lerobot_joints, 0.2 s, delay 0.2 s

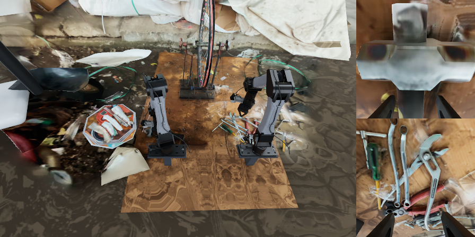R joints -1 106 58 -42 1 -51, 299 -247 130, -1 0 -100, 77 -64 0, 63. L joints 16 113 31 -4 0 -65, 213 317 26, 4 1 -100, 99 -17 3, 57. Camera -496 191 1057, 62 0 -78, 0 -100 0
{"right_j1.pos": -0.5, "right_j2.pos": 105.8, "right_j3.pos": 57.9, "right_j4.pos": -41.8, "right_j5.pos": 0.8, "right_j6.pos": -50.6, "right_grip.pos": 69, "left_j1.pos": 15.8, "left_j2.pos": 113.2, "left_j3.pos": 30.6, "left_j4.pos": -4.5, "left_j5.pos": 0.5, "left_j6.pos": -64.6, "left_grip.pos": 61}

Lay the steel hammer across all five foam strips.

{"right_j1.pos": -0.5, "right_j2.pos": 105.8, "right_j3.pos": 57.9, "right_j4.pos": -41.8, "right_j5.pos": 0.8, "right_j6.pos": -50.6, "right_grip.pos": 68, "left_j1.pos": 15.9, "left_j2.pos": 115.5, "left_j3.pos": 30.9, "left_j4.pos": -4.5, "left_j5.pos": 0.4, "left_j6.pos": -64.2, "left_grip.pos": 18}
